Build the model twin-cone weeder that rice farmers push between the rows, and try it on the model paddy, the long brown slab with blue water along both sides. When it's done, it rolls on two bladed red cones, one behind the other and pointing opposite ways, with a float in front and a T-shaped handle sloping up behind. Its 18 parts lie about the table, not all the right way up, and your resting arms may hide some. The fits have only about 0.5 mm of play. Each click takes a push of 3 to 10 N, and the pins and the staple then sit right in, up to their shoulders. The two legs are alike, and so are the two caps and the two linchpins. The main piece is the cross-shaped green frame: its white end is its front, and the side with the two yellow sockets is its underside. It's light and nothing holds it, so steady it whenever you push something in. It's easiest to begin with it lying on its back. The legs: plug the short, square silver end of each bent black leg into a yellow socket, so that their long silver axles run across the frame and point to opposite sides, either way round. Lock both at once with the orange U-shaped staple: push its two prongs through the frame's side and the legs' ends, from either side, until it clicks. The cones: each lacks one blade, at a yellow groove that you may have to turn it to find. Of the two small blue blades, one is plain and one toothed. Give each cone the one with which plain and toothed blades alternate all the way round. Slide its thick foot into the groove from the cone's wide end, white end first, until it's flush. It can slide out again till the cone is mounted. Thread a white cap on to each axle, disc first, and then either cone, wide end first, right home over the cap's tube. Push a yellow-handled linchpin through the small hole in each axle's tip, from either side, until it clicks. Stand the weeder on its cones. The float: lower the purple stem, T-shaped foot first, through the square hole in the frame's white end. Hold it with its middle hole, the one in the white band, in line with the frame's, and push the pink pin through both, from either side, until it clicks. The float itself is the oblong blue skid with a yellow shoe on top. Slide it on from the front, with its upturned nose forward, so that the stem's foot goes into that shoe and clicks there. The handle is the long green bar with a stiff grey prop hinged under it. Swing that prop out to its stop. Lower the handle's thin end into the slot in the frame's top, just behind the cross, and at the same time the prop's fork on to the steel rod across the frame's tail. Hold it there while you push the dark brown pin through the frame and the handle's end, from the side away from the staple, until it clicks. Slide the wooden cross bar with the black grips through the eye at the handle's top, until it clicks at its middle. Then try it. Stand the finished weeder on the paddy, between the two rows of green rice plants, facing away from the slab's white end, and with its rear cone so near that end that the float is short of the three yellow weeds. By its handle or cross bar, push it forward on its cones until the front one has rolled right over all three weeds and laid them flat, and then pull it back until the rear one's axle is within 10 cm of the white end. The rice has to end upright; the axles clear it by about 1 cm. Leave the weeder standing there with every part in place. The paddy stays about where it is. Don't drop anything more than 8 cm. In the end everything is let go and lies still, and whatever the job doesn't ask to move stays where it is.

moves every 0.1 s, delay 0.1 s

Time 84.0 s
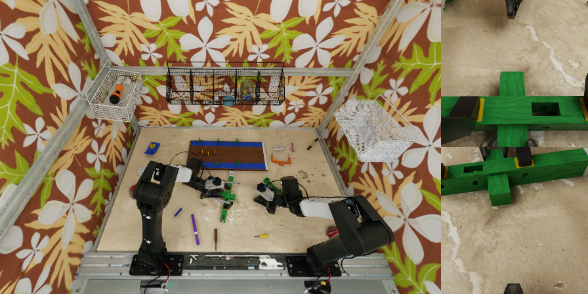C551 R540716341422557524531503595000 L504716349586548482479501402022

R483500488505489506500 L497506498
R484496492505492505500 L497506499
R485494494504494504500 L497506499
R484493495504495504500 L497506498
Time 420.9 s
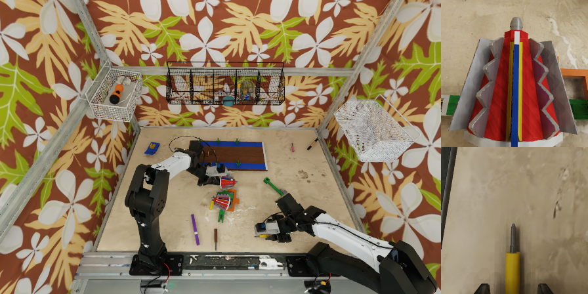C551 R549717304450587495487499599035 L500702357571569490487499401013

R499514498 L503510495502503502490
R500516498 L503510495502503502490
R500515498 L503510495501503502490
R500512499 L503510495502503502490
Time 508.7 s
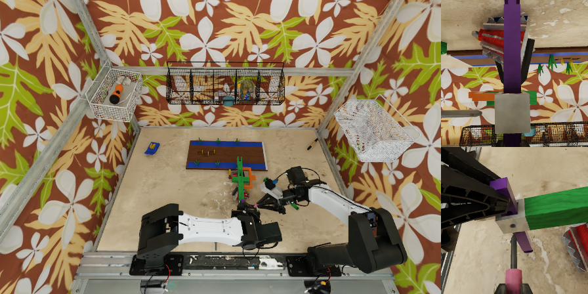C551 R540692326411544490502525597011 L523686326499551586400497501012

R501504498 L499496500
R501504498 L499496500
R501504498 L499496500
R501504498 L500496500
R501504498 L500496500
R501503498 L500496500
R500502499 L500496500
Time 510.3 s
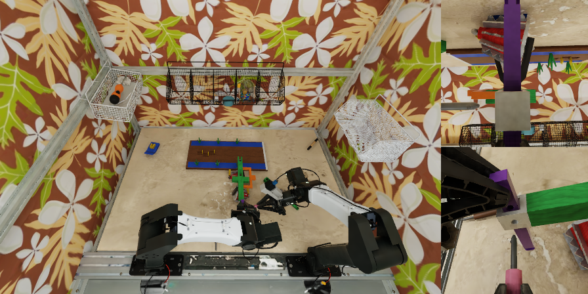C551 R540693325411544490502526597011 L523685326499550586400497501012

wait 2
R498500500
R496500500
R494500501
R493500502
R495500503
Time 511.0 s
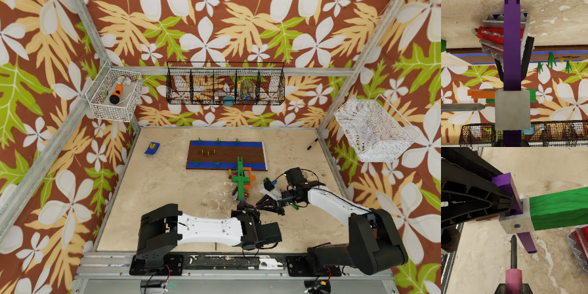C551 R538692325411543489501526596011 L523685326499550587400497501012

R498501503
R500501503
R501501502
R501501502
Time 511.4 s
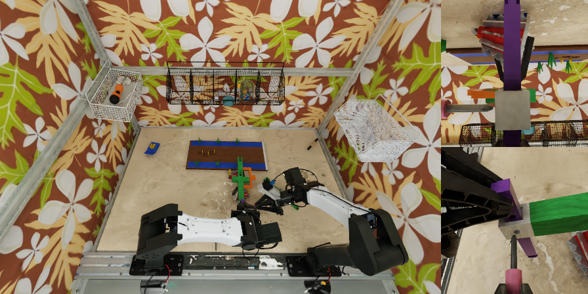C551 R537692325410543489501527596011 L523685326499550587400497501012

R501501502
R501502502
R501502502
R501502502
R501502502
R501502502
R501501502
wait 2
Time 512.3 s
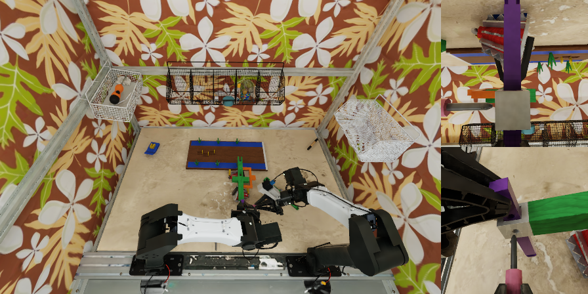C551 R537692325411544490502526597011 L523685326499550587400497501012

hold
hold
R500500501501500501490
R499499502
R499499502
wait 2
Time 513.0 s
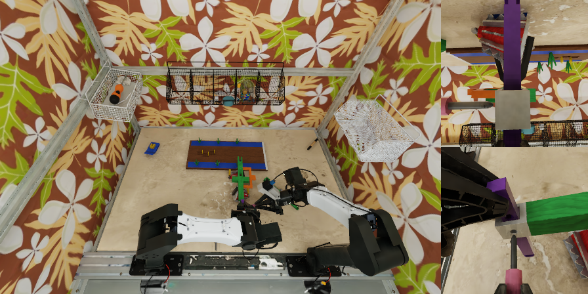C551 R537692326411544490502525597011 L523685326499550587400497501012

hold
R496500500
R493500500
R492500499
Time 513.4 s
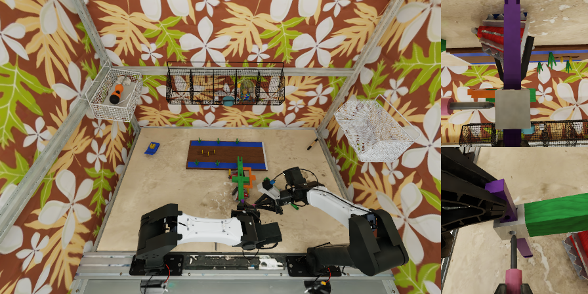C551 R537692326411544490502525597011 L523685326499550587400497501012

R495500499
R498500500
hold
hold
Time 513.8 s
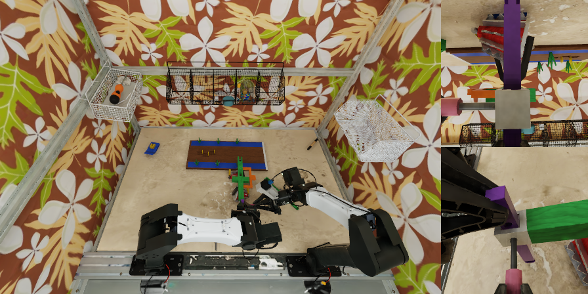C551 R536692326410543490501526597011 L523685326499550587400497501012

R495498500501500501490 L506499499500500496490
R491496500502499502490 L512497497499501492490
R488494500503498503490 L517496496499501489490
R486491500503497504490 L523494495498502485490
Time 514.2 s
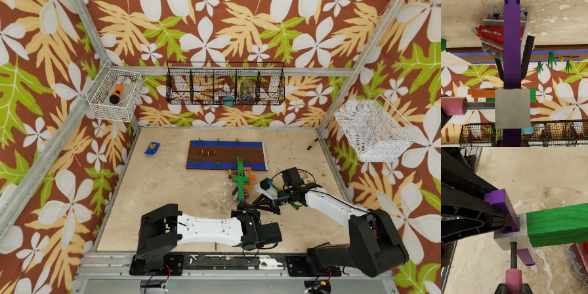C551 R534692326410543490501525597011 L523685326500550587400498501012

R487492500503498503490 L521495495498502486490
R488493501502499503490 L518496496498501488490
R487493501503499503490 L519496496498501487490
R487493501503498503490 L519496496498501487490
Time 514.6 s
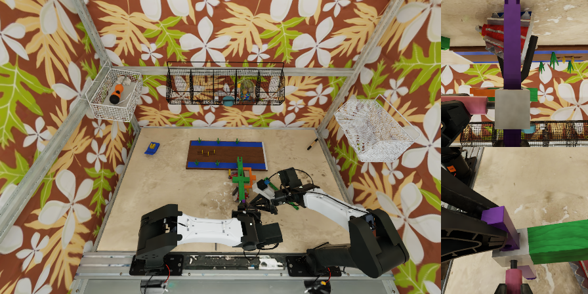C551 R531692326410542489500525597011 L524685326501550587400499502012

R488493501502499503490 L519496496498501488490
R488493501502499503490 L519496496498501488490
R488490501504497504490 L527493494498502483490
R488487501506496505490 L535491493497503478490
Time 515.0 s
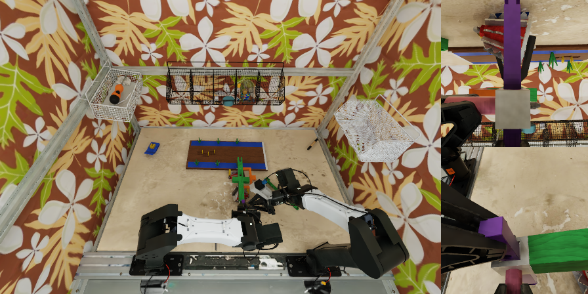C551 R529692325410543489501526596011 L523685326500550587400497502012

R487485501507495507490 L543488491497503473490
R486482501508494508490 L549486489496504468490
R486482501508494508490 L549486489496504468490
R486482501508494508490 L549486489496504469490
